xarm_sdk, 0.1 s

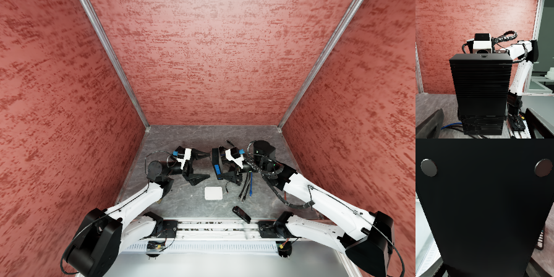R 192 5 304, 1 97 -23, 100 -2 -3, 67. L 190 58 333, -1 -98 20, -100 2 5, 92. Camera -54 59 800, 64 -1 -77, 0 -100 1
right.set_servo_cartesian([192.1, 5.0, 303.7, -171.6, -76.3, 80.9])
right.set_gripper_position(615)
left.set_servo_cartesian([190.4, 58.0, 332.8, 12.7, -77.9, 76.3])
left.set_gripper_position(850)

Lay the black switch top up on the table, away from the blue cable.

right.set_servo_cartesian([193.0, 6.0, 307.6, -174.5, -77.1, 83.8])
right.set_gripper_position(482)
left.set_servo_cartesian([199.7, 37.9, 344.8, 9.7, -77.4, 81.8])
